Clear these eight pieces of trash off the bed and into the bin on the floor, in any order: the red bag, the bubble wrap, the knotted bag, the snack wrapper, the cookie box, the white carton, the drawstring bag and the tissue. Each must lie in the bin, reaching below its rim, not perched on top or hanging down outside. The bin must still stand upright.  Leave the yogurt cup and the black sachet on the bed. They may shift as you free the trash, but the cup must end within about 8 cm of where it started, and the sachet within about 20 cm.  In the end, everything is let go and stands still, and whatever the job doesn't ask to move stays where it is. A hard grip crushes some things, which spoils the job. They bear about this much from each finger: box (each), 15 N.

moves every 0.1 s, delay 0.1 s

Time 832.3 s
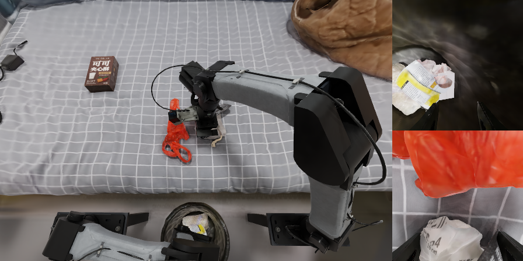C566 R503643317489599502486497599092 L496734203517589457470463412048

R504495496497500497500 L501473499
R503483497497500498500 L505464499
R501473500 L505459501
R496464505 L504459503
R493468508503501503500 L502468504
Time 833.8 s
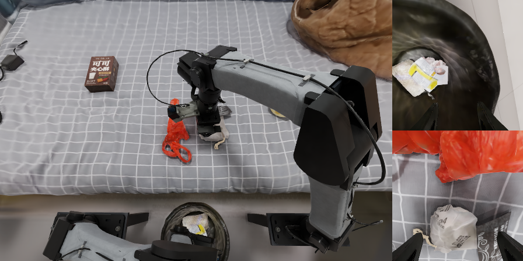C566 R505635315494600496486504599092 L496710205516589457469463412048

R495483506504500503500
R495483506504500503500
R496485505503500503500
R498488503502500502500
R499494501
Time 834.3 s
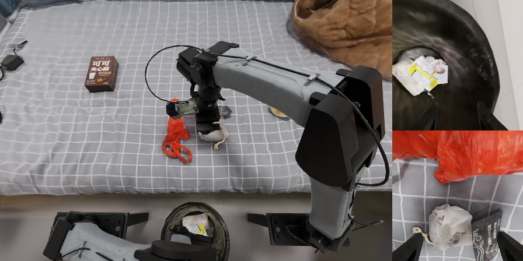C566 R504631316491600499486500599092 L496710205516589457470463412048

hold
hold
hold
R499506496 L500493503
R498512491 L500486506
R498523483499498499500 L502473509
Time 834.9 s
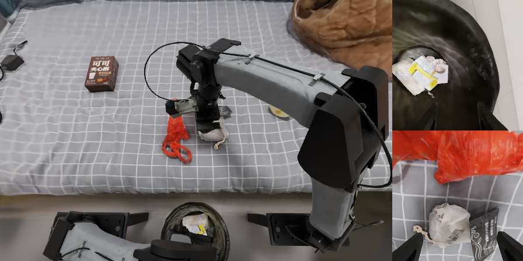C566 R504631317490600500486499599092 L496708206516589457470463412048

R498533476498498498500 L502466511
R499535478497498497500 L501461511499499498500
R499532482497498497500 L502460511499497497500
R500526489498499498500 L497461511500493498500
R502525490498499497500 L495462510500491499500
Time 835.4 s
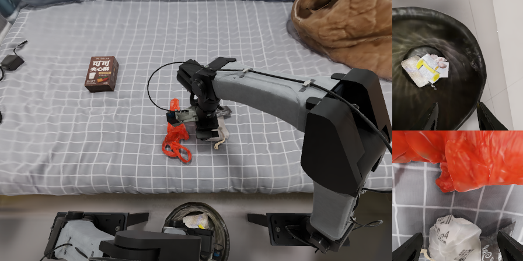C566 R503640314489599501485498599092 L495691211519588457473463411048

R504524490497499497500 L494463511500488500500
R506523490497499497500 L494463512500486501500
R509521490497499497500 L494464513501485501500
R512519491496499496500 L495464513501485501500
R512515492497498497500 L495464514502485501500
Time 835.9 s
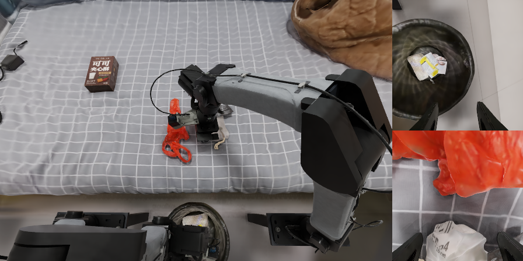C566 R504643313490599500485498599092 L492673215525588459485462409048

R514513494497498497500 L495464514502484501500
R515513495498498498500 L496467514502485501500
R513511496 L497473513502486501500
R511509495 L498480512502488501500
R508507495 L498490509502491502500
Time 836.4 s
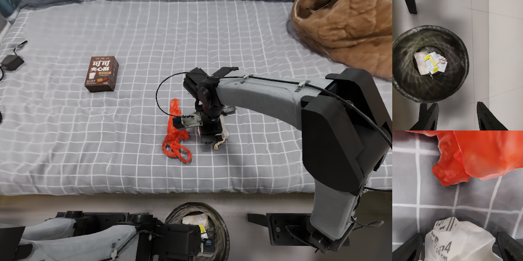C566 R508645313491600499485499599092 L491657218533587464499462407048

R506508495 L497493508501492502500
R505509495 L496494508501492503500
R505509495 L497493507502493502500
R505509495 L499494507502493501500
R505510495 L499495506502494501500
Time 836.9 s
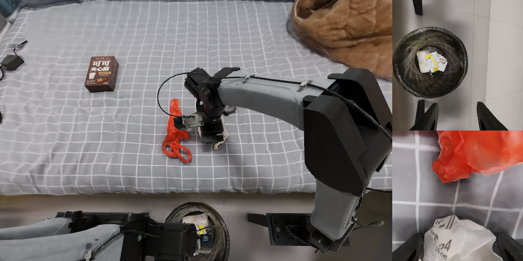C566 R508645313491600500485499599092 L490652220534587465504462408048

R505511495 L498496506502494502500
R505511494 L498497507502494502500
R506512494498499498500 L499497507502494502500
R506512494498499498500 L500499506502495502500
R505512494498499498500 L501501505502496502500
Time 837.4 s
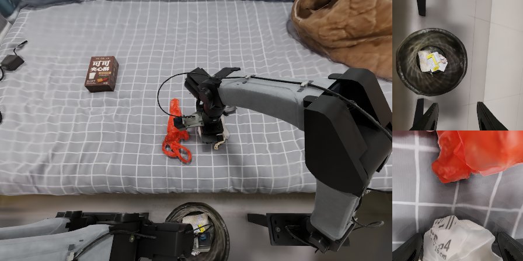C566 R508645313490600500485499599092 L489649221535587467507462408048

R506512494497499498500 L501502505502497501500
R506512494498499498500 L502502504502497501500
R505512494497499498500 L502502504502497501500
R505512494497499497500 L501503504502497501500
R505512495497499497500 L501503503
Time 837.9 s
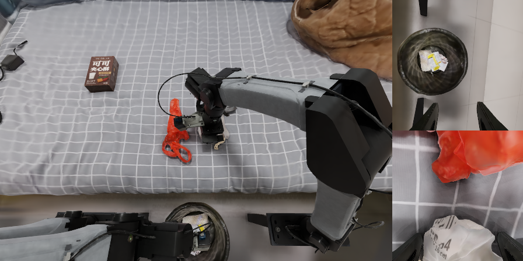C566 R508645313490599500485498599092 L489649221535588468509463408048

R505511495497499497500 L501503502
R505511495497499497500 L501502501
R505511495497499497500 L501502500
R505511495497500497500
R505511495497500497500
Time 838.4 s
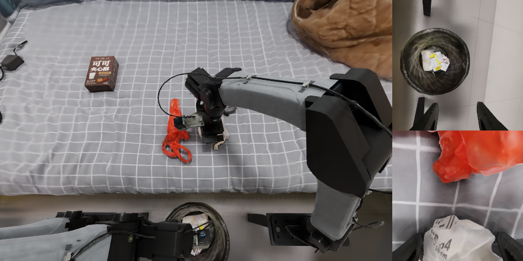C566 R508645313489599500484498599092 L489650222535588470511464407048

R505511495497500497500
R505511495497500497500
R505511495497500497500
R505511495497500497500
R505512495497500497495
R505512495497500497495
R505512496498500497490
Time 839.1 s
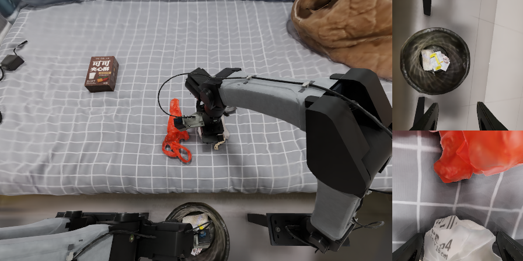C566 R508645312489599499484499599088 L489650222535589470511464407048

R505512497498500497490
R505511497498500497490
R505511497498500497490
R505511497498500497490
R505511497499500497490
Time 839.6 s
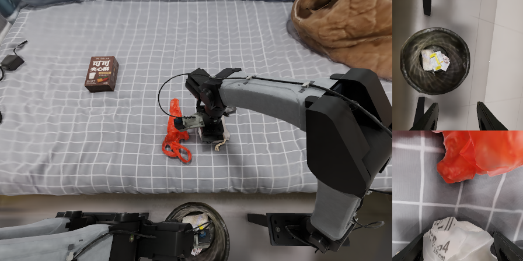C566 R508645312489599499484499599080 L489650222535589470511464407048

R505504498499500497505
R505497497498500497500
R504488498498500502500
R503479499498500507500
R501474501497501515500
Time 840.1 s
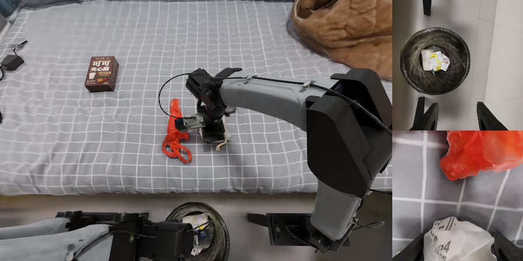C566 R510645312488599497484501599080 L489650222535589470511464407048

R497469500497501522500
R493466500497500527500
R489464499497499530500
R487464497497498531500
R487463496497497531500
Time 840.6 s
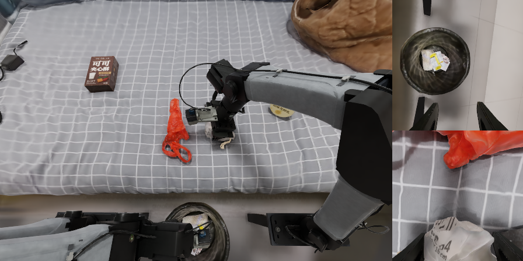C566 R512639312461592493487503599080 L489650222535589470511464407048

R486462491497497529500
R485460488497497527500
R482462476499497520500
R479465468500498514500
R484467462501499507500
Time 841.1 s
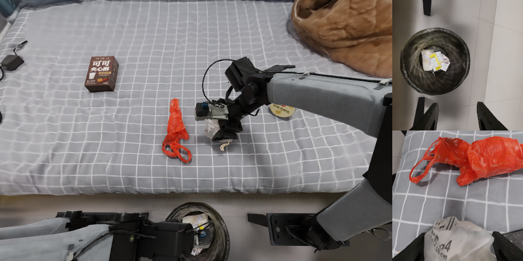C566 R511632307443581490485502599080 L489650222535588470511464407048

R488468459500499503500
R499470462501500497500
R509473466502501492500
R517479470504501489500
R521483473505501487500
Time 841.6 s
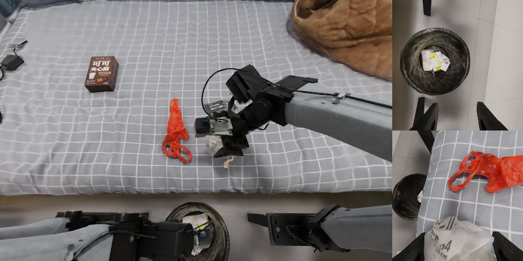C566 R514623289450586488483504598079 L489650222535588470511464407048

R525488474506500486500
R527491476506500486500
R529493477506500486500
R529494477506500486500
R529494477507500486500
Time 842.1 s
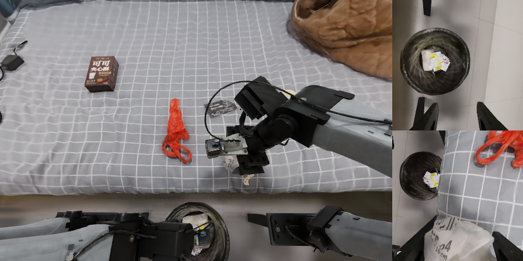C566 R526622279467594490482504598079 L489650222535588470511464407048

R527493479507501487500
R519493486506501491500
R515494489505501492500
R514495489504501493500
R513495489503501494500
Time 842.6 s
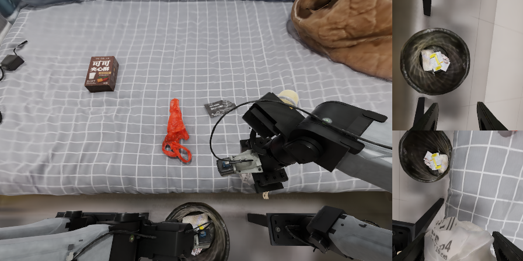C566 R536622271482598494481502598079 L489650222535588470511464407048

R511494491504501495500
R507494493503501496500
R506494494503501497500
R505495494503501498500
R505495493503501498500
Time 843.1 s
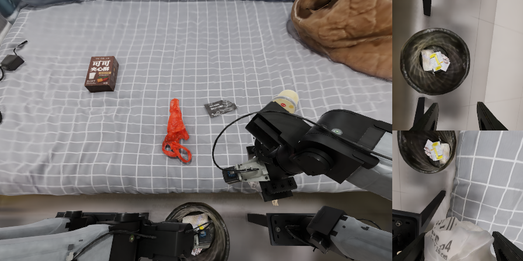C566 R540622269489599496481502598079 L489650222535588470511464407048

R505494493502501498500
R505494494502501498500
R502494496
R500495498
R498495499
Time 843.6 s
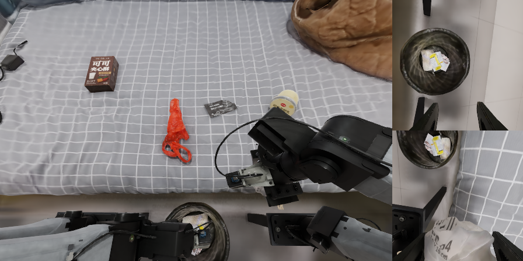C566 R542621267492600497482501598079 L489650222535588469511464407048

R498495499
R498495498
R498495498
R498495499
R498496500
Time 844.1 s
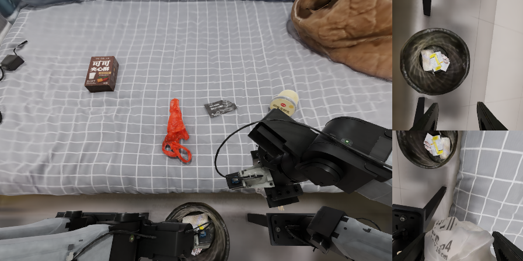C566 R542621266492600498482501598079 L489650222535588469511464407048

R498497501
R498497502
R498497502
R498497502
R498497502
R498497502
R498498501
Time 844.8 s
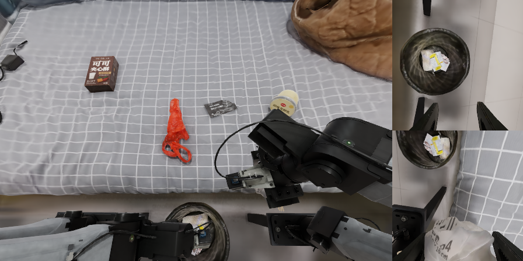C566 R542620266491600498482500598079 L489650222535588469511464407048

hold
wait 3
L498493502500498500500
L497486504500495500500
L495472508500490499500
L498461512500486497500
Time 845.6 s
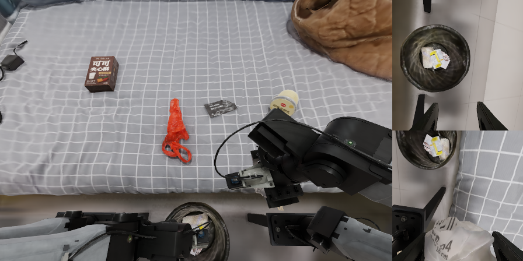C566 R542620266491600498482500598079 L486647222533589470513464408048

L497457517501483497500
L495459522501481497500
R495501495 L491463526502480498500
R490501489 L489466528502480498500
R483502480 L486470531502480498500
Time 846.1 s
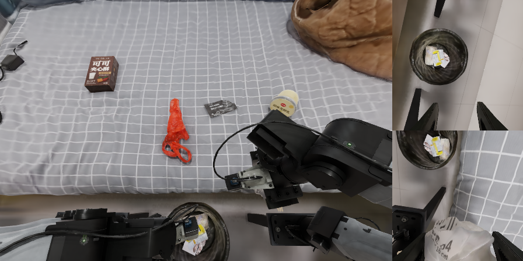C566 R540620265491600498480500598079 L482631228540589476530463412048

R478504475 L483473532502480497500
R475505473500504499500 L480477534502481498540
R475506472500505499500 L478480535502482498540
R474508472499506498500 L477485535503483498521
R473508473499507498500 L476488534503485498500
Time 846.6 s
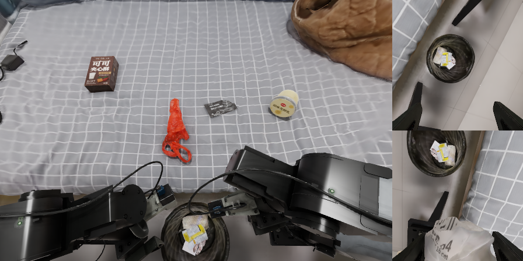C566 R529621251491600498476499597079 L471623243545589490555464425090

R473510474500507498500 L475491532502487498500
R473513474500507498500 L475492532502488498500
R474517475500506498500 L476493531502490497500
R475520476500506498500 L477493530502491497500
R477523477500505498500 L477494530503492497500
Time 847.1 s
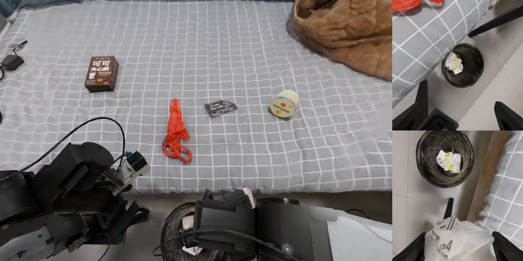C566 R517627238491600498477500597079 L460620258547588502572464441090

R478526479501505498500 L478494530503492497500
R481531481501504498500 L478496530502493498500
R482534483501504498500 L479496530501495498500
R487538487501504497500 L479497531501497499500
R492542489501503496500 L480497531502498499500
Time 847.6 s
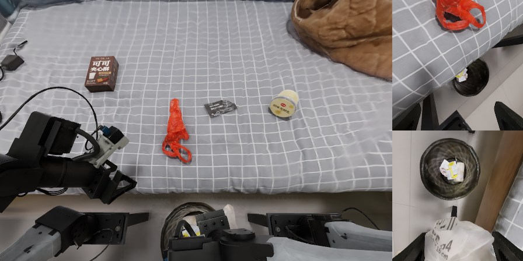C566 R506637229488599498479500598079 L449620273546588510580463453091

R497546492501503495500 L480497532502498499500
R502550494501502494500 L480497534503497499500
R507553497501502493500 L481497536503496498500
R509553498502501493500 L482497535503496499500
R510553499502501493500 L482498535502495499500
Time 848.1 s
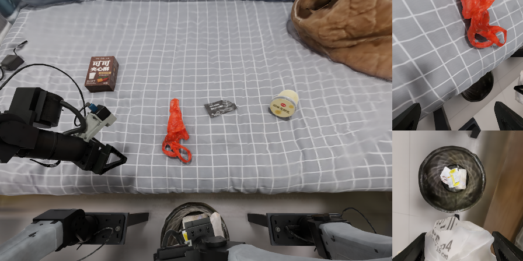C566 R500654226487599498480500598079 L441620288546588514584463460091

R511553499502501493500 L481498536502495499500
R511553500502501494500 L481499536501494499500
R512553500502501494500 L481499536501493499500
R513553500502501493500 L481499536501493499500
R513552500502500493500 L480498536500492499500
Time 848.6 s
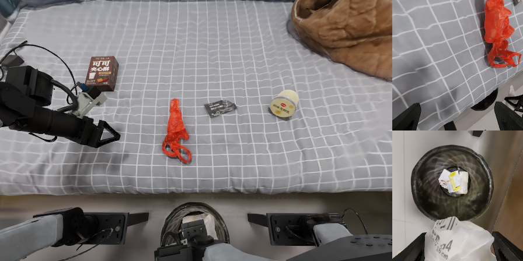C566 R498672224488599498481500598079 L432620304544588519587464467091

R512551500501500494500 L480499536500492498500
R507549500501500496500 L480499536500492498500
R504548499501501496500 L480500536500491498500
R504548499501501497500 L480499536500491499500
R505548499501500497500 L480499536499490498500
